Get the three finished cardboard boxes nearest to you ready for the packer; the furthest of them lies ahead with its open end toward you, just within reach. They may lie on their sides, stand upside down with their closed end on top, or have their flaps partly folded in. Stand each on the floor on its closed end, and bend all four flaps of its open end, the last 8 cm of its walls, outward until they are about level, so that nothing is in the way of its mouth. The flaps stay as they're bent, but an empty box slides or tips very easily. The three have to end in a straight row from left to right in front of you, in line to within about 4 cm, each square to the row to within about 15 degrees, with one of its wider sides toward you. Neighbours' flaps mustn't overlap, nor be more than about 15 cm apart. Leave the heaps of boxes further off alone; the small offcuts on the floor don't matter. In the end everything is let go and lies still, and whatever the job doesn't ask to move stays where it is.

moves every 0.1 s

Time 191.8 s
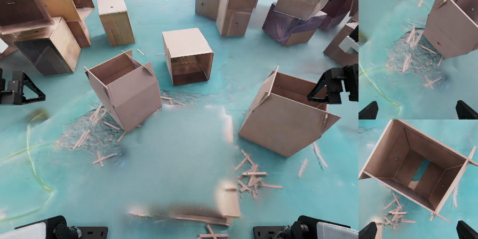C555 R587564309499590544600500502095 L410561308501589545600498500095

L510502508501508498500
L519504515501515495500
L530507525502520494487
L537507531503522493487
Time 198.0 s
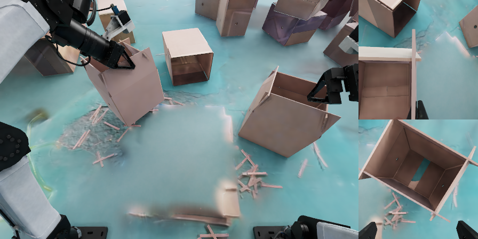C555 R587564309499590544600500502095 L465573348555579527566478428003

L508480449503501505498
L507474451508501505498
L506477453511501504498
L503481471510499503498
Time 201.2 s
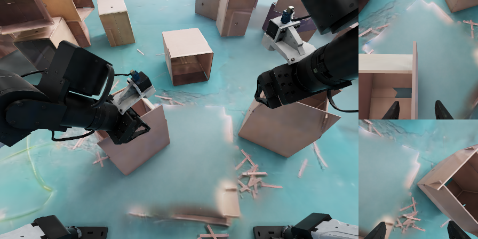C555 R551560311498587550594484531070 L476582303545582535563499422044

R469480515507494495492 L477458481
R477486511505496496500 L479467483
R478489512504497496488 L480478487499497499500
R476488514505497497488 L479488491496493499500
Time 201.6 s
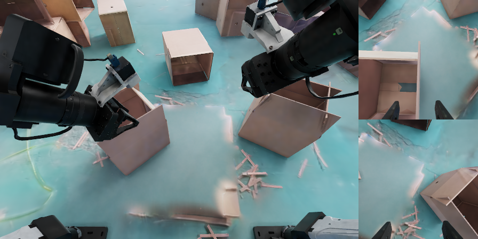C555 R541556315496584554591480537058 L471572300545581538565500424044

R466486517506495497493 L477488495495488498500
R475490513504496497500 L483487495497490498500
R475493513504497497490 L484485495498489497495
R473494514505497497490 L483484497498487497495
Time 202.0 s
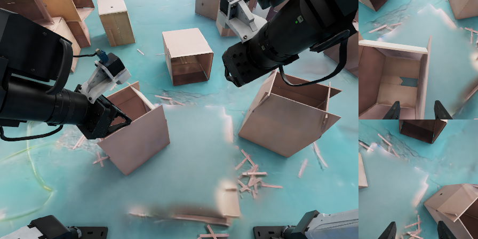C555 R531553320494581558588477542048 L467571301542582539572496431041

R464494516506495497495 L480483499498484497500
R472496512504496497500 L483485499499487498500
R472499513504497497500 L484487498499487498485
R469499513505496497500 L484487498499486498485
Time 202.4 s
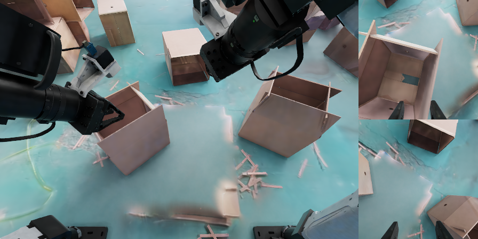C555 R520552323492579560585474546045 L464568302539582542580493440029

R462501514506495497500 L483486499499483497492
R470502511505496497500 L485486498500486498500
R470505511505496497495 L484488497499486498484
R467505511506496497495 L484489497499485498484
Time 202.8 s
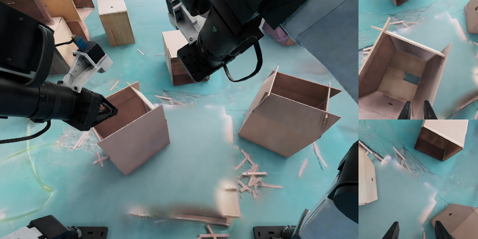C555 R510555326490578562582471550042 L462567302535582546586490450014

R459505512507495498500 L483490497498483497492
R467505511505496498500 L485491497499486498500
R468509509505496498500 L485491495499486498500
R468511508505496498500 L485492494500485498500
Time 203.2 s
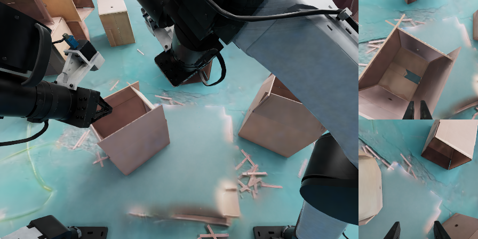C555 R499558328488577563579468553041 L459566303531582548592488462009

R461513507506495497500 L484492494499483497500
R467513506505496497500 L486492494500486498500
R467517505505496497500 L487496493499486498491
R469518503505496497500 L487498492499485498491
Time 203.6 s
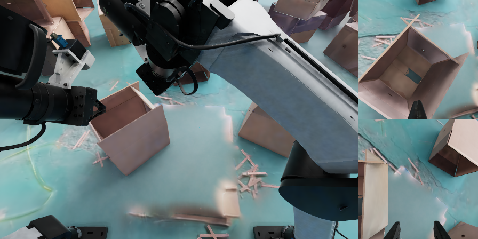C555 R489563328486575564575465556041 L457566303526582551596485475000

R466520502505496497500 L485498491499484498500
R470520503504497497500 L485500491499486499500
R474523502503497496500 L485503491498488500500
R480520502503498496500 L486504492498489500500
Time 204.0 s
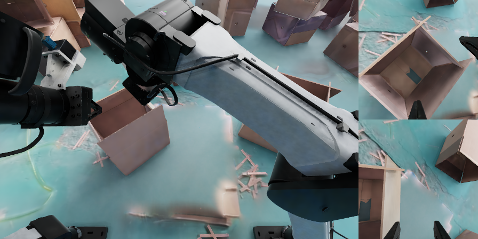C555 R481569327485574565572463559041 L455565302522582553597482487000

R483517501503498497500 L487504492498490500500
R483516500503498497500 L488503492498491501500
R485516500502498497500 L489502491499492501500
R487514501502499497500 L489502492499493501500
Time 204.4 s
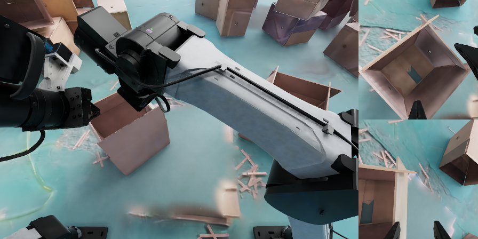C555 R477572326484574566570461560041 L454566301520582553598481494000

R488514501502499497500 L489502492499494501500
R490514501502499497500 L489502493499494501500
R490514501502499497500 L490502493499495502500
R490513500502499497500 L490502493499495502500
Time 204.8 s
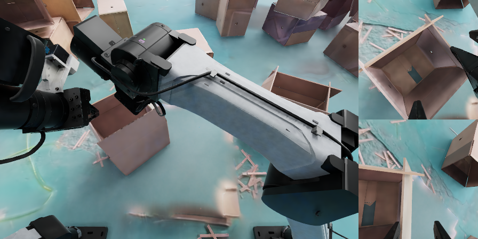C555 R475574325484573566569461561041 L453566301518582554598480498000

R492511501502499497500 L490502493499496502500
R494510502502500496500 L490502493499497502500
R495509502501500497500 L491501493499497502500
R496508502501500497500 L491501493500498502500
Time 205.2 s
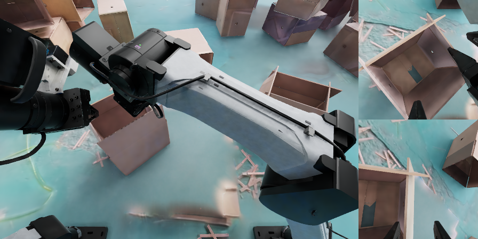C555 R474576325485574566568460561041 L453567301517583554598480500000

R496505501 L491501494
R497502501 L492500494
R497502501 L493500495
R498501500 L496500497
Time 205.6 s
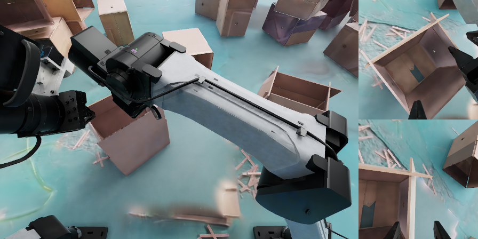C555 R473577325486574566568458561041 L451567299516583554598481501000

L498501499
hold
hold
hold
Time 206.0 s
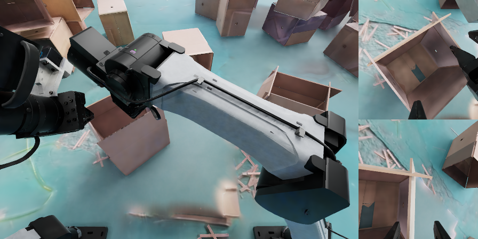C555 R473577325486573567567458561041 L451567299515583554598482501000

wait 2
R491509508502501499500 L490504497498502499500
R482518515503502497500 L479507494496504498500
R483529522502502497491 L478507493495506496500
R492539524500501496491 L485503492495509495500
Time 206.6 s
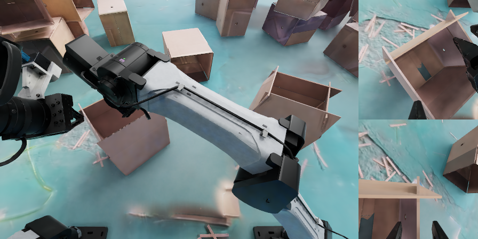C555 R467582330487571569568456559035 L443569298515584552598480504000

R502528516499501496463 L499501493496512496500
R503511512500501500468 L506502495496512496500
R505503511495501508487 L512503498497510497500
R503506509489500516500 L514505501497508497500
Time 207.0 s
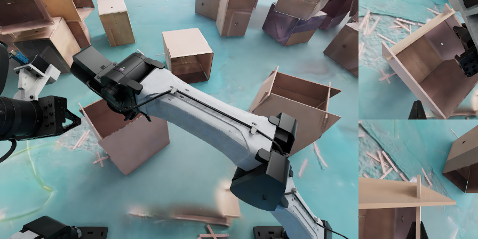C555 R469586332490571569566453559004 L443569297520585548597478498000

R506506511485501521500 L523513507498506497500
R505507510481501525500 L531521511499505498500
R498507505484501521497 L527517511500503498500
R493507500485500520497 L527515517502500497500
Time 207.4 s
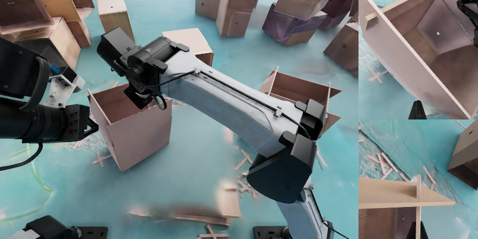C555 R474586337482577561573469561004 L451576297524588542597478492000

R491507498486499520497 L529513522504497497500
R490507497485498522497 L534519524503497497500
R489507496487498519497 L527514520503498497500
R490508498486498519497 L526505504503498497500
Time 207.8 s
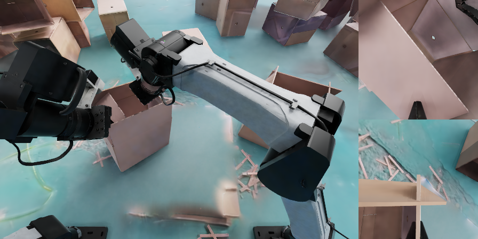C555 R475585337473579555576482563004 L458582301522587544597479493000

R490508498486499519497 L527496486502498497500
R491508499484499520497 L533492474502499497500
R488508496486499519497 L525494479500498496500
R488508496485499520497 L522502478499497495500
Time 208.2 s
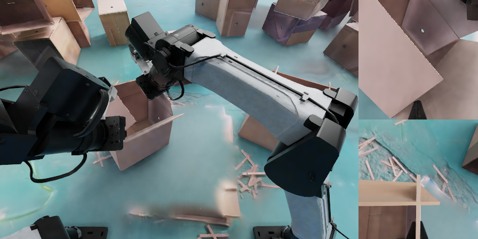C555 R477585339465580548577495563004 L467581295522586545597479491000

R488509496485499520497 L521508476499497495500
R490509498484499521498 L523515471500497497500
R490510498487499517498 L518510480500497497500
R494512501487501516498 L516518487499497495500
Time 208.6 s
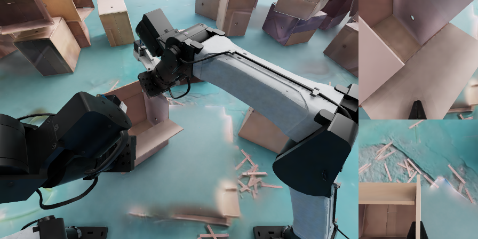C555 R475585337451579538575515565004 L473586286522587545598480491000

R498512503487501515498 L513527492500496495500
R501513506487501515498 L512538491500497496500
R502513506490501511498 L512525494501498496500
R505513508491501510498 L505501511501498495500
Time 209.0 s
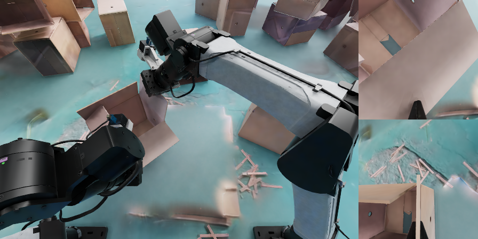C555 R473585336441575529571532562004 L474596283521587544598480493000

R509513510491503510498 L497484527502498494500
R509513511489503512498 L490478535501499496500
R508513510491502509498 L494478528501502497500
R508513509491502509498 L494476525501505498500
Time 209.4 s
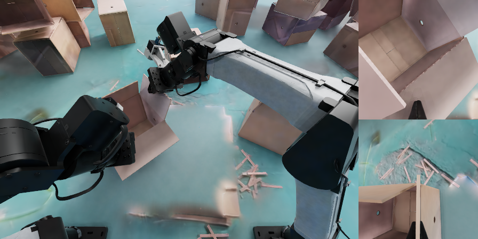C555 R475586338433571523568545558004 L469591292521585547597477499000

R508514508491502510498 L490479525500506499500
R508514508490502512498 L484478529499506500500
R508514508492501509498 L487482523499506500500
R506514504493498509498 L478483524501504502500
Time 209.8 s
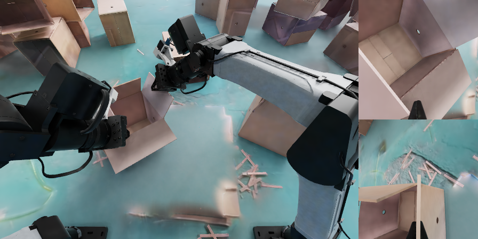C555 R476587341427565521565558548004 L466586298527586543596472495000

R504515500493496509498 L467484525502502503500
R504516497491494511498 L459482528503500504500
R505515495493492508498 L464485526505499505500
R505516489491490510498 L462489512506498506500
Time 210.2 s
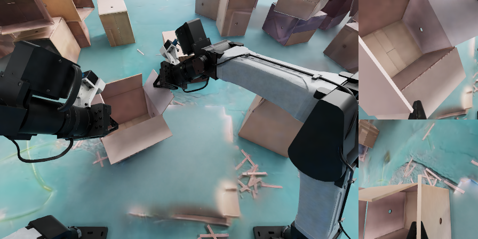C555 R477587346422559523563566542004 L459582302532586540595469492000

R504517483488488512498 L458493498506497507500
R504517481487487513498 L456493492506496507500
R506518482486488514498 L453495488506496507500
R507518483485489515498 L453499486504497507500
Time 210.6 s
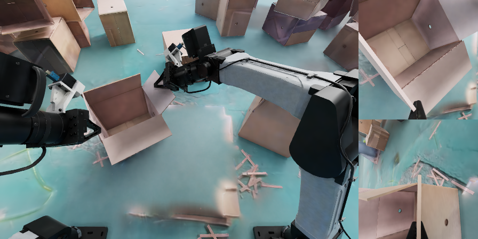C555 R477589347415550518553577536004 L449579296531585543595469492000

R506518482485489515498 L457504486503497507500
R506519482485489515498 L461514485502499506500
R506519482484489516498 L467521484502501505500
R505521485483492514498 L476523483501504502500
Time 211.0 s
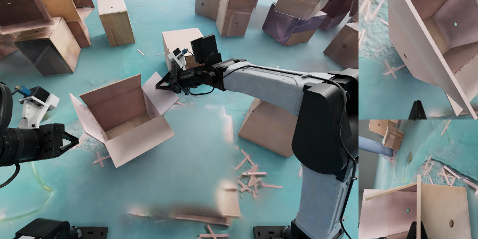C555 R479589346407536511538586533004 L434585291522586546597476500000

R505523487481493514498 L487527485501506500500
R505524488480494514498 L494531489502507499500
R505524488480494513498 L498531493502507498500
R505524488480494512498 L509509512504506498500
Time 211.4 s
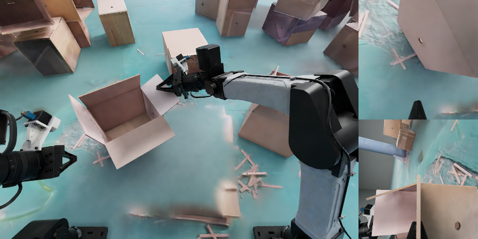C555 R479591346403523506524594525003 L430596285521588542597476500000

R505524489480494512498 L519488530506506498500
R505524488480494512498 L526475542507505498500
R506522488483494510498 L519475539506501498500
R506522488483494509498 L517475540506498498500
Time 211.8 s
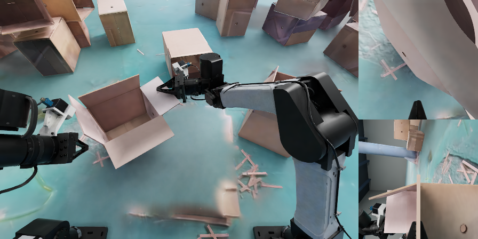C555 R478593347401511505512598515003 L436594293524588540597476493000

R506522487483494510498 L519476539506497498500
R506523487483494511498 L524474543506498498500
R507521487485493509498 L520478537505498498500
R506518486488492505498 L519480539505497497500
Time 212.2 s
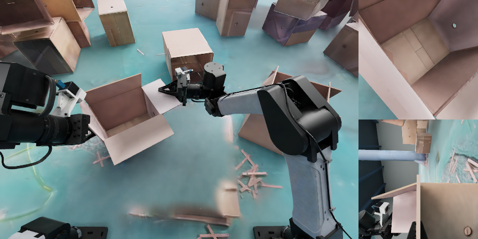C555 R480595349400501506501600504003 L442590302523588541597478494000

R504516483492492501498 L522482541505497497500
R502514481494491499498 L528483548505499497500
R499514480495491499498 L528484547507500496500
R497513479495490498498 L515480550509501494500
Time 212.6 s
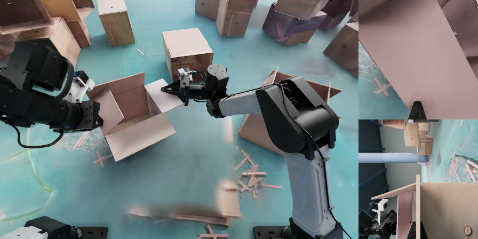C555 R482595350400499508499600502003 L445588310519591538598481497000

R496513479495490498498 L501474551510501493500
R496513479496490498498 L493470548509501493500
R499513484495492498498 L484478544507502496500
R502514488495494497498 L483489539504504497500
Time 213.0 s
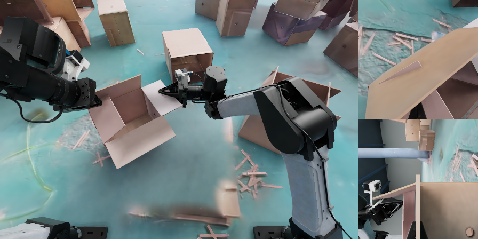C555 R480595347400498504498600503003 L441582323521587544597477498000

R503515491494495497498 L483497535503505498500
R503514491495494497498 L483509534502505498500
R503514490495494497498 L483519532502505499500
R503513491496494497498 L485521531503504499500
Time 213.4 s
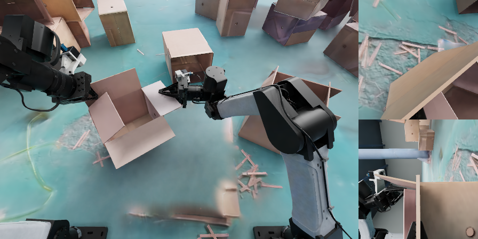C555 R480595346400498504498600502003 L435585332523587543597476497000

R503513491496495497498 L490529526503504498500
R503512491496495497498 L493537521503503499500
R503512491497494497498 L495542516502503499500
R503496491492494504498 L497507512
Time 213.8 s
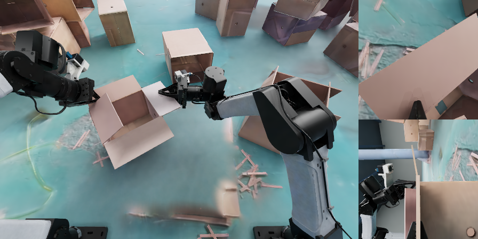C555 R480596346400498504498600500003 L432593336523586545597476496000

R504481491488494510498 L499472509
R503481492489495510498 L500467507
R503481499493498507498 L500475504
R502480504498501506498 L500496497498502499500
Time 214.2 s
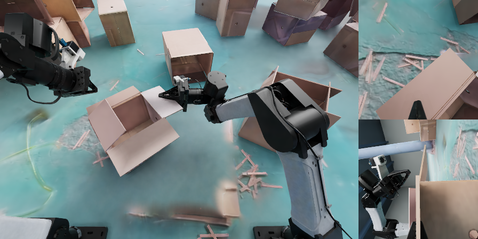C555 R480596342400494496494599488003 L432585339523585547597476495000

R502480507501504505498 L500503496497502498500
R502480510503506505498
R502480512504507505498
R502481511504506505498 L501499502
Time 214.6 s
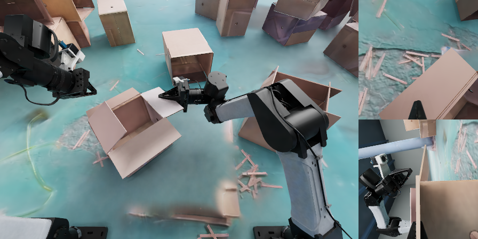C555 R480595341400493494494599485003 L432586338524586545597476495000

R502483511505506504498 L502499502
R501485510504506503498 L502499502
R501488509504505502498 L501498502
R501489507504503502498 L500498502
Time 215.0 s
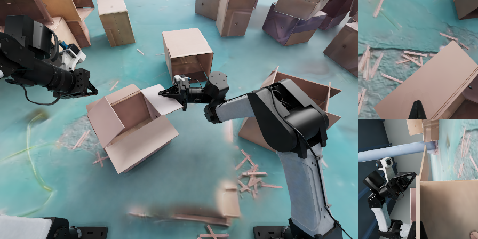C555 R480593343400491498491599486003 L432586338526586545596475494000

R501490504504501501498 L500498502
R501492502503501501498
R501496500
R501497499
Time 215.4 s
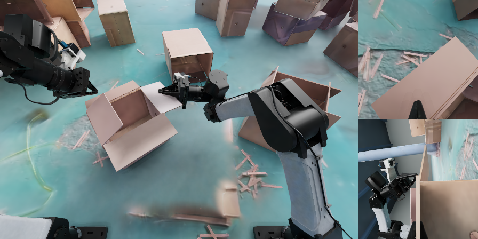C555 R480592344401490499490599488003 L432586338526586545596474494000

R501497499
R501497498
R501497498
R501498498
R501498498
R501498498
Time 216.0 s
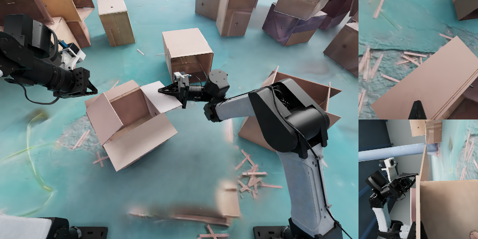C555 R480591344401490499490599489003 L432586338526586545596474494000

hold
hold
R500502499
R500502500
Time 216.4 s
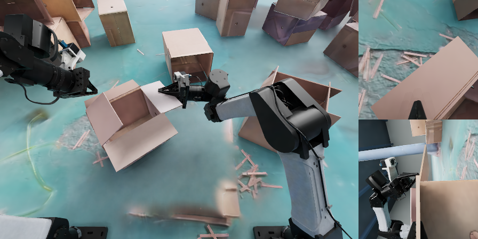C555 R480591344401490499490599489003 L432586338526586545596474494000

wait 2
L496485502500499501500
L492471503
L488459504
L488471498
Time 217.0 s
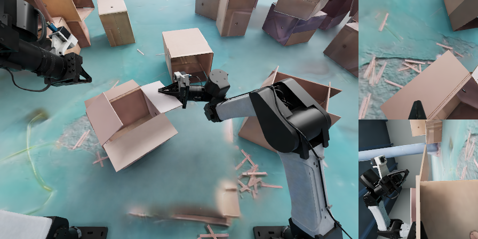C555 R480591344401490499490599489003 L430575342525583550597475494000

R484488497500507500498 L483473490495495506500
R468475494500515500498 L479471484493491510500
R456473493500521500498 L477474484494488513500
R450476492501524500498 L478482481495486514500
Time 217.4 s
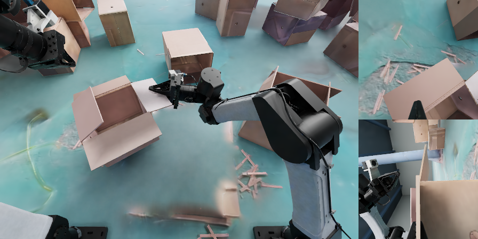C555 R471583339401488509488599492003 L424562342514584553599483501000

R463491500499522499498 L482499480492488512500
R469507507497525497498 L484504481493488512500
R469513509496526497498 L484500483496487512500
R472509509498524498498 L485500486497488511500
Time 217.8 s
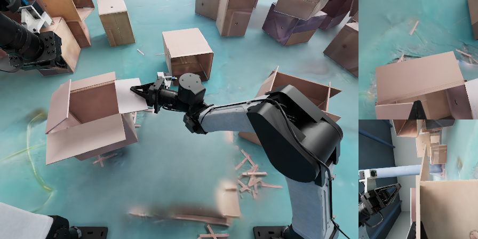C555 R458582337405490528487599493003 L421563339499587549599494512000

R466506502499523498498 L485500485498488511500
R463503501500523499498 L484500483499487512500
R464502503500523499498 L485500482500488512500
R462505508500519499498 L485500482501488512500
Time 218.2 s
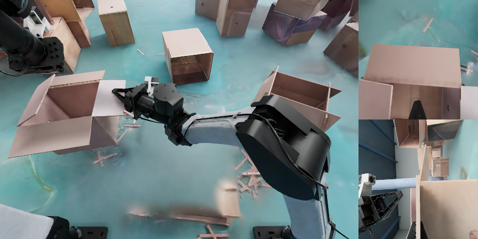C555 R446579333411489544486599497003 L418565337486588546598505521000

R461516514499516498498 L485498483502488512500
R459524518498514497498 L484498485503487512500
R459530517497510496498 L483500485503486514500
R459531514497507495498 L480503484503484516500
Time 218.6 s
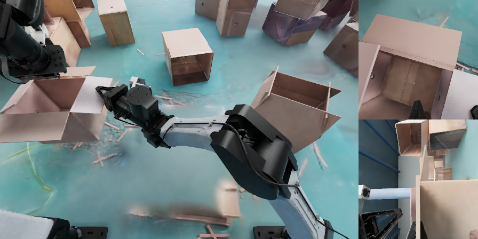C555 R433580336417488554485599499003 L415568334472586542594516531000

R467534511498504496498 L478507482504483517500
R476536508498503496498 L476509481505482518500
R486541505498502496498 L474514480505481518500
R491542503499501496498 L472518481506481519500
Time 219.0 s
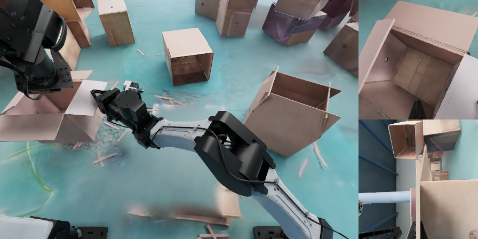C555 R427587338418490556487599498003 L410575329453581536585531543000

R493538501 L472523484506485515500
R494532500 L473526488506489512500
R495525499 L477519492508493508500
R495521498 L475515502508495506500
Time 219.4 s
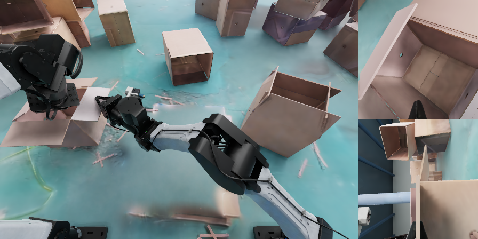C555 R426594339418493557489599497003 L404588325443576531578538549000

R495522498 L470514510508496504500
R495522498 L473510512506498504500
R496523498 L474514513504499504500
R496524498 L477519514502501503500
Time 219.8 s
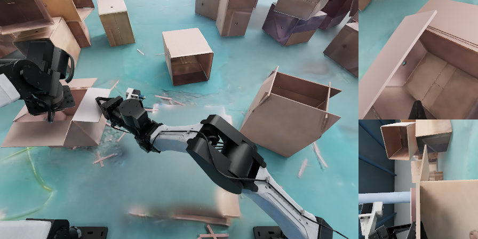C555 R426595339418491557488599498003 L396592328440573533575536555000

R495523498 L479523512
R495522498 L482523510
R495522498 L479504507
R496521498 L473488504
